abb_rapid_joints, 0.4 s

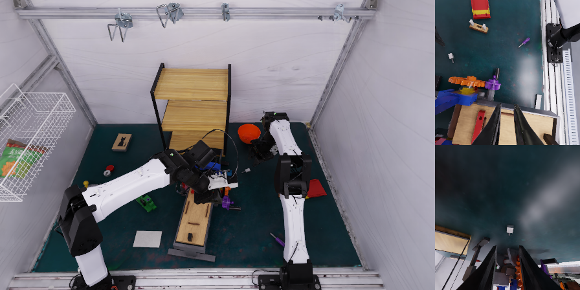R joints 2 145 138 -87 -22 65, 471 -228 63, -7 37 -93, -90 -42 -10, 36. L joints -50 105 95 -55 23 32, 231 -71 177, -4 -54 -84, -100 -2 6, 21. Camera -139 -67 873, 66 0 -75, -1 -100 0
T_ROB_R: MoveAbsJ [1.8,145.3,138.4,-86.7,-21.7,64.7], vmax, fine, tool0;
T_ROB_R: g_MoveTo 36.4;
T_ROB_L: MoveAbsJ [-50.4,105.1,95.0,-55.2,22.6,32.4], vmax, fine, tool0;
T_ROB_L: g_MoveTo 21.3;

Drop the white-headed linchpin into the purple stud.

T_ROB_R: MoveAbsJ [2.3,146.1,138.7,-87.7,-21.5,64.2], vmax, fine, tool0;
T_ROB_R: g_MoveTo 36.1;
T_ROB_L: g_MoveTo 21.2;
